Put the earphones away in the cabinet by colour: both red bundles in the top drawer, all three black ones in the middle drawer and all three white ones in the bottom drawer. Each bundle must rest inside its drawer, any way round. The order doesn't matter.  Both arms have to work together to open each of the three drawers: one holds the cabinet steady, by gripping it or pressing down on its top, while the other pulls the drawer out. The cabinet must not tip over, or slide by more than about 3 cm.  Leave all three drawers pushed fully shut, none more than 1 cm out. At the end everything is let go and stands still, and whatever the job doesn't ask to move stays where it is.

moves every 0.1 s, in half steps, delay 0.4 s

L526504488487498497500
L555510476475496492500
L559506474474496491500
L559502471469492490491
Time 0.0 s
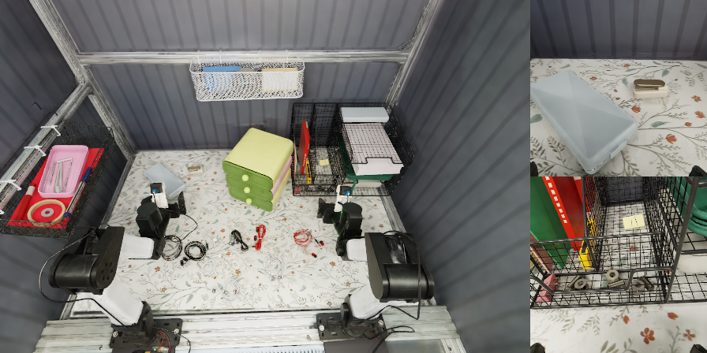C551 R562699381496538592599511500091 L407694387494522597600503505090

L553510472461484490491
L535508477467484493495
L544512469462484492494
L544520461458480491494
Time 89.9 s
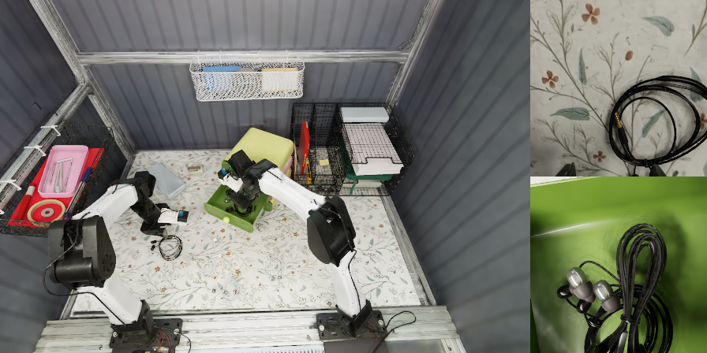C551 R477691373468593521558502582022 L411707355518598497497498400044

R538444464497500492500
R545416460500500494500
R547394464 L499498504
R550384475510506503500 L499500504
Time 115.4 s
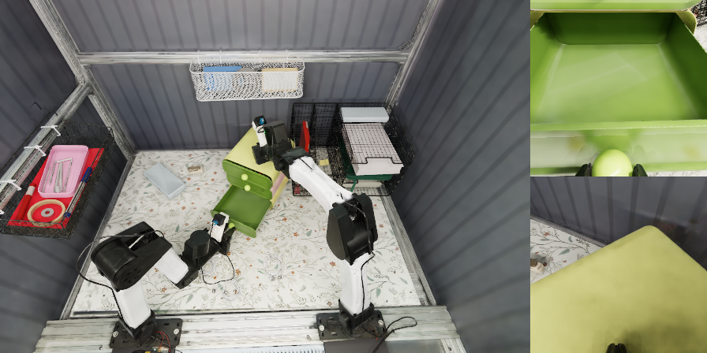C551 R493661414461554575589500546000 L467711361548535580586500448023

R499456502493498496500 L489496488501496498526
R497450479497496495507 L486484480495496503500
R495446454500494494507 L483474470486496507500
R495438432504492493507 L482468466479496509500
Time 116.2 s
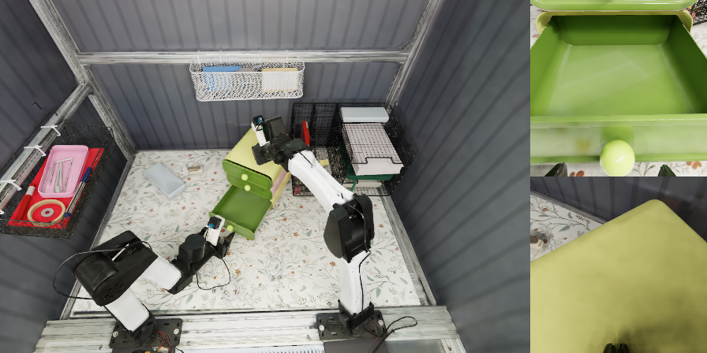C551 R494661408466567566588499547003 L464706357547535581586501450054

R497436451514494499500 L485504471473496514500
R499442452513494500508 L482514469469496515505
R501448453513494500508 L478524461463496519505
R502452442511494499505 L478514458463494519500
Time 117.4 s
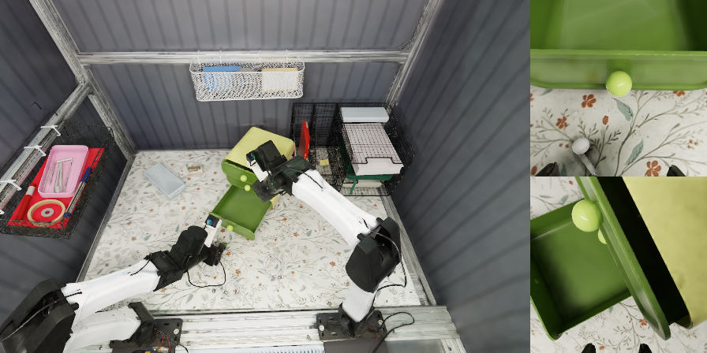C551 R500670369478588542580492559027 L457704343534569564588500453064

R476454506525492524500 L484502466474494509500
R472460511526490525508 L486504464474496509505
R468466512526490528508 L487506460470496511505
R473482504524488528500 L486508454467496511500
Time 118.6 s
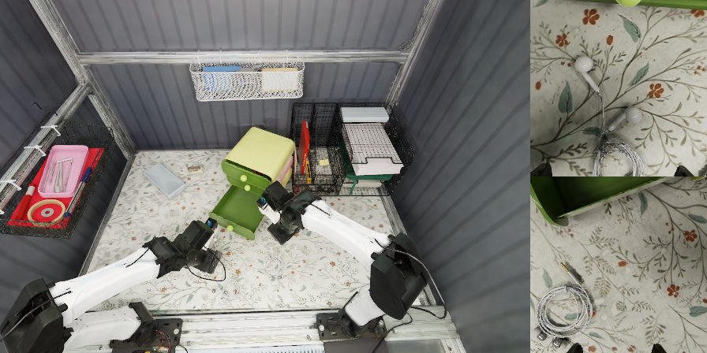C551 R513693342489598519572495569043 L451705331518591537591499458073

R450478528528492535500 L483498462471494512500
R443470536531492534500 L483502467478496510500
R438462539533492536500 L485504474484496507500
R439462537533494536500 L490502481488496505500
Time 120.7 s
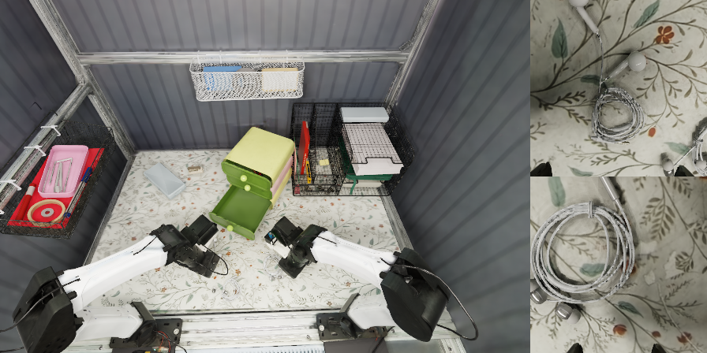C551 R519710323488599509565501576043 L447705323508598516592499461073

R479488524509502511500
R486494517508500506500
R492496509
R496498505
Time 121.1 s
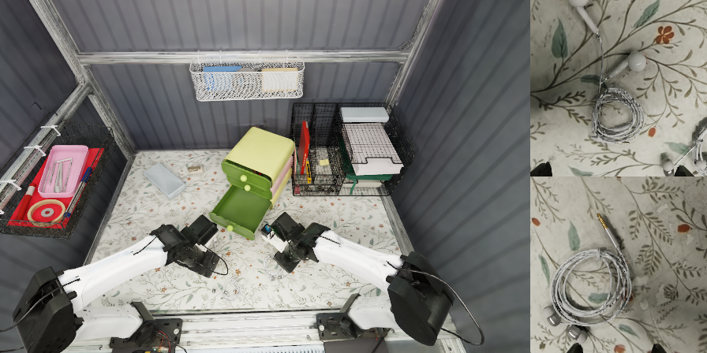C551 R514705327478596517565501576043 L447705323508598516592499461073

hold
hold
hold
hold
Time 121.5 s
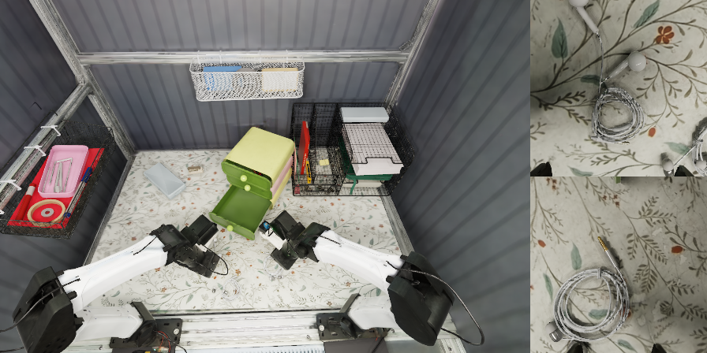C551 R512704330475594521565501576043 L447705323508598516592499461073

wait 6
R502530501498504499500 L498530499
R499560502 L496560499
R499584502498506499500 L491584495
R497586503498506499500 L490584494
R492570509 L497568503
R486544514505504504500 L503546508
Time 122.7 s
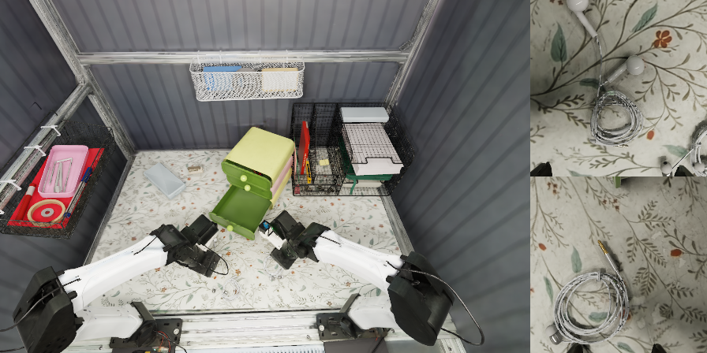C551 R511705330474594522565501576043 L448706324509598517592498461073

R488534511505502504500 L502536507
R494528508 L496530502
R499530502 L493530499
R501530498498502499494 L490528494497500503494
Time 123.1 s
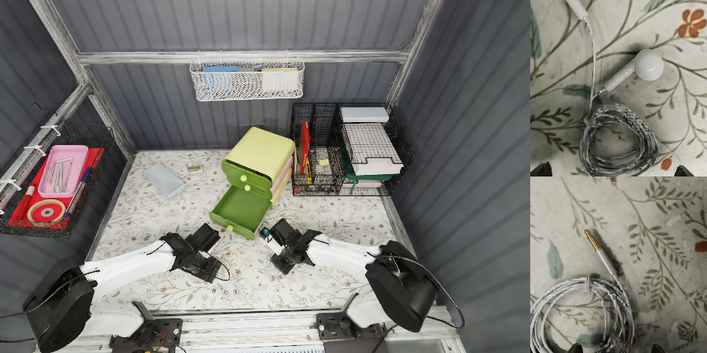C551 R511717330476595520566501575043 L447717323508599515592499462073

R504526495498502499494 L488524492497500503494
R505524494497502497488 L488526490496502505488
R508526491495502496488 L489526488495502503488
R512526489495500496488 L487528484495502503488
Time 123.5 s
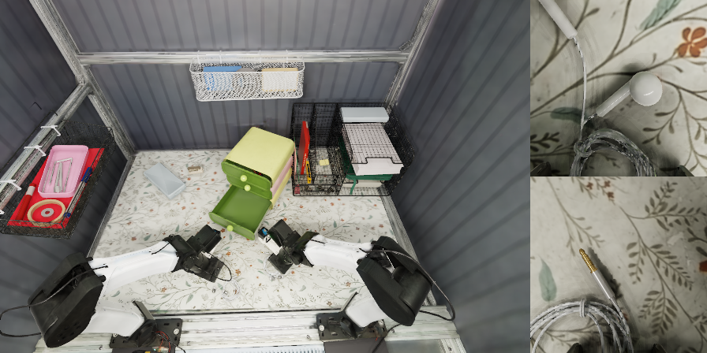C551 R510719332474594522567501575042 L449720324509598518592498462072

R513528488495500493488 L486528483493502505488
R518486482495500493488 L486486480493502505488
R524444478494500492489 L484440476490502505488
R525404477495500493491 L485398477492500503488
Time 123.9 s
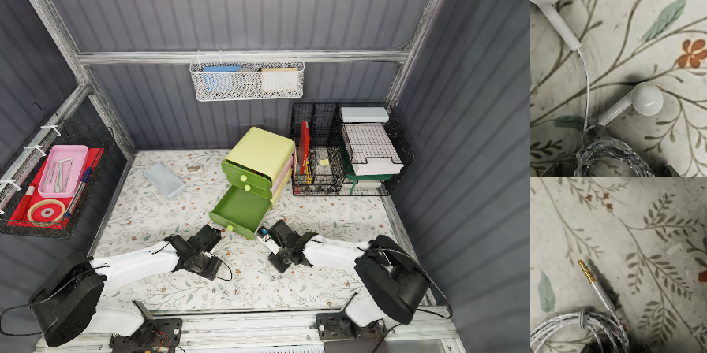C551 R508719333472593523567501574026 L449720326510598520593499462056

R519374484498500496494 L493368484496500502494
R520418483495502493494 L487410481495500503494
R525474477491502489504 L476466469489500509494
R528518474488500487500 L473506464487500512504
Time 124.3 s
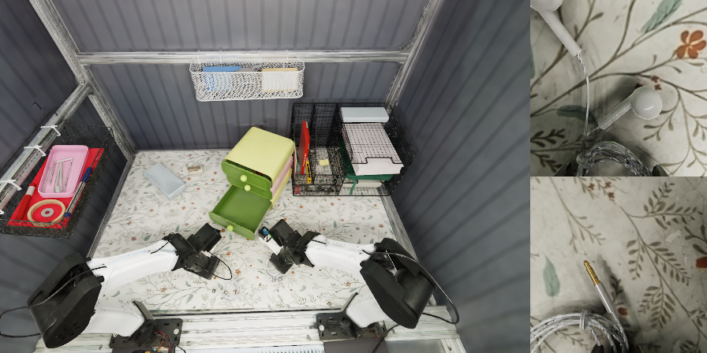C551 R510715331473594522567501574017 L449716325509598518592498462046

R521522481489500488500 L478510471489500509500
R513516488494500492500 L486508480493500505500
R511514491495500493500 L490506484496500505500
R508512494 L492506488
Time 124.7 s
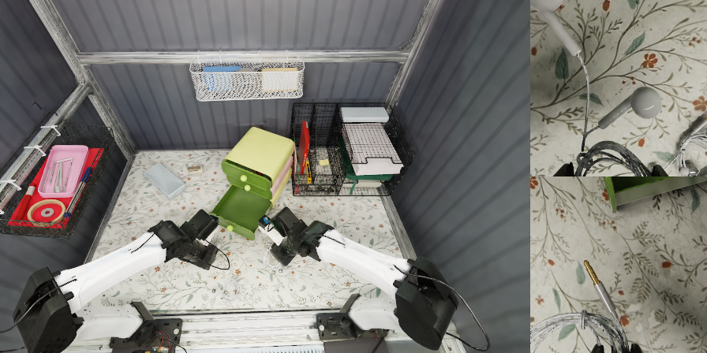C551 R510699332471592525567501574017 L450701326511597520592497462046

R505512497 L493506489
R503510497 L494504495
R501506498
hold
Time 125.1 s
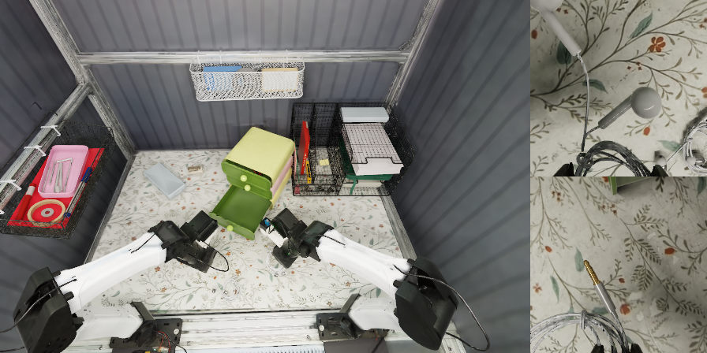C551 R512700330474594522567501574017 L449702324509598517592498462046

hold
hold
L507480514500484497500
L515458526498468493500
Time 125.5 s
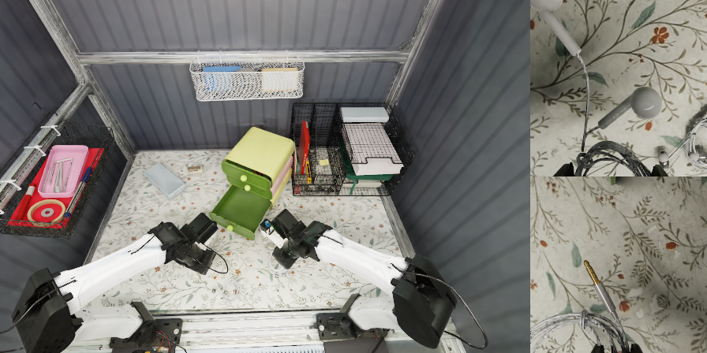C551 R512702330475595521567501574017 L448702323508598516592499462046

L528442547496458489500
L541438563496454486500
L533458554493460489500
L532470551491462492500
L537472555489462491500
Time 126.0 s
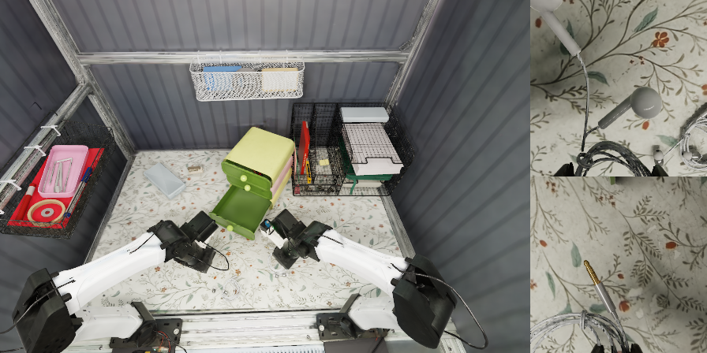C551 R512702329475595521567501574017 L449699324509598517595497468046

L542472562489462491500
L548476570492462491500
L549484568492462491500
L551490570492462491500
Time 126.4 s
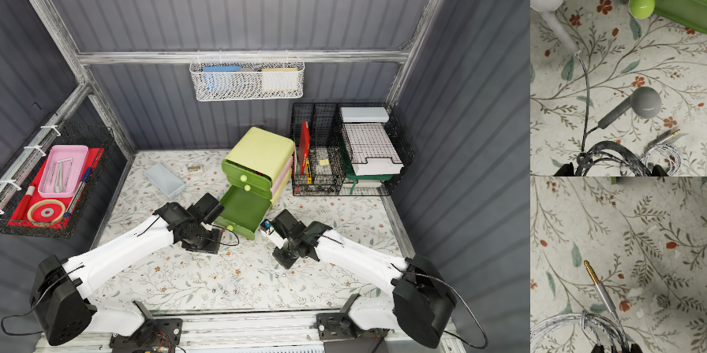C551 R512702329475595521567501574017 L455691333511598518599492487046

L551500573491460492500
L550510574491460492500
L551516575491458492500
L547532571492458494500
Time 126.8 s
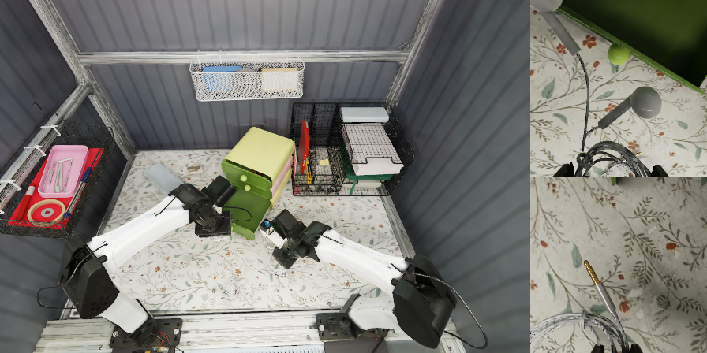C551 R512702330475595521567501574017 L464687343512598518599487504046

L545540570494456495500
L541546566494458495500
L538554566498456493500
L538562566500454494500
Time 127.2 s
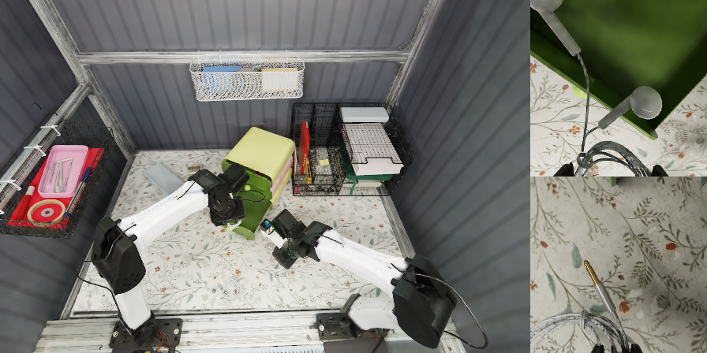C551 R512702330475595521567501574017 L473688354512598518596484523046

L529556559501460496500
L526560559504456495500
L521566555505452494500
L517566548504452493500
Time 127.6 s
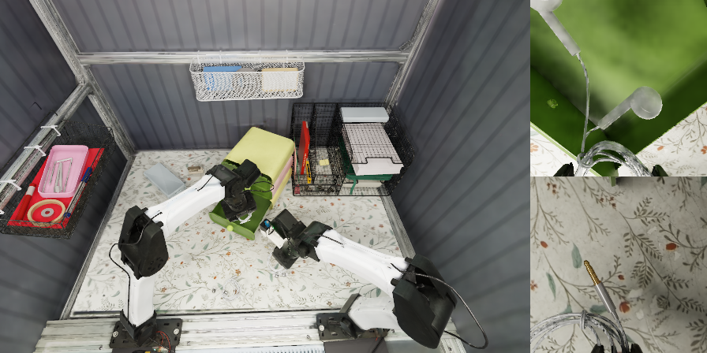C551 R512702330475595521567501574017 L480695362511598517589483541046

L512566544504454493500
L507550532502468494500
L500540521500480500500
L492538512497488503516
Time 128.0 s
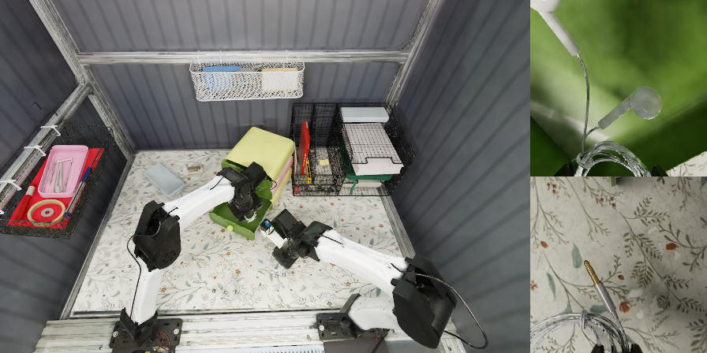C551 R512702330475595521567501574017 L484704368510598519579481559046

L489536507495492506516
L490512502496494507511
L492494501495496509500
L493488499496498507500
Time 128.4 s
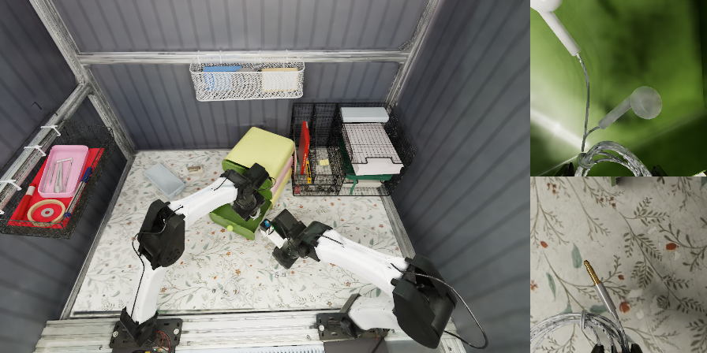C551 R512702330475595521567501574017 L487706372512596523568475569048

L491476498496498505500
L490472497
L493466496
L493464499
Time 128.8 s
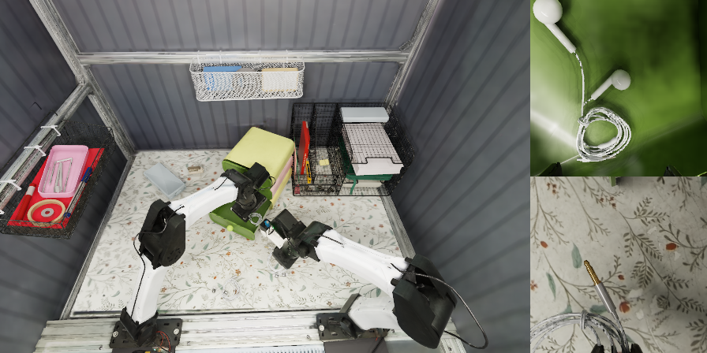C551 R512702330475595521567501574017 L487706372511597523566475571061

L494468498
L494468498
L496464499
L497460500
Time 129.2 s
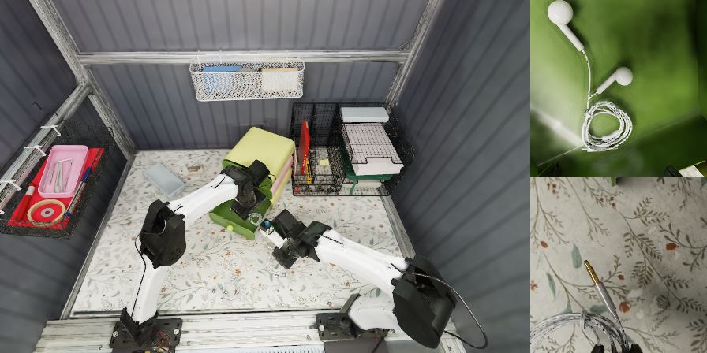C551 R512702330475595521567501574017 L486703372510597522566477571061

L499460502
L499464502
L499470502
L499474502
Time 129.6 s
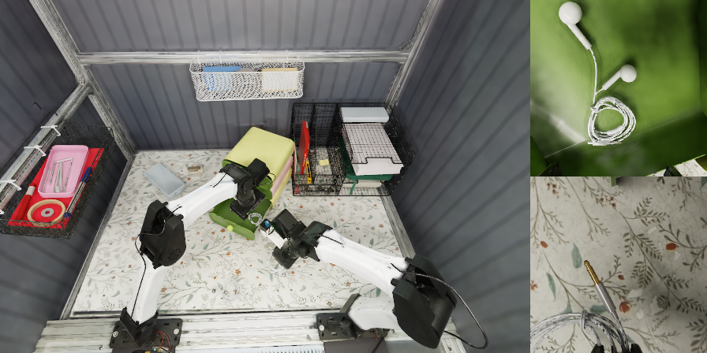C551 R512702330475595521567501574017 L485701371508597521566479572061

L500474503
L502474504
L502474504
L502476504
